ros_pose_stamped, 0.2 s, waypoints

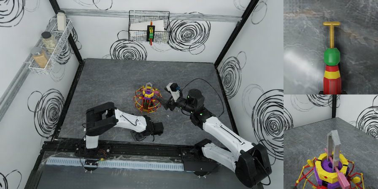R 258 -78 251, 55 80 -22, 83 -56 2, 75. L 120 51 17, 28 21 -94, 58 -82 -1, 17. Camera -197 24 930, 55 1 -84, 4 -100 1
right_pose: {position: {x: 0.2580, y: -0.0775, z: 0.2508}, orientation: {x: -0.686, y: -0.372, z: -0.556, w: 0.285}}
right_gripper: {position: 0.0751}
left_pose: {position: {x: 0.1197, y: 0.0510, z: 0.0168}, orientation: {x: -0.938, y: -0.298, z: -0.169, w: 0.059}}
left_gripper: {position: 0.0169}

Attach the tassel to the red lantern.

right_pose: {position: {x: 0.2580, y: -0.0775, z: 0.2509}, orientation: {x: -0.686, y: -0.372, z: -0.556, w: 0.285}}
right_gripper: {position: 0.0757}
left_pose: {position: {x: 0.1339, y: 0.0479, z: 0.0425}, orientation: {x: -0.938, y: -0.271, z: -0.212, w: 0.034}}
left_gripper: {position: 0.0000}
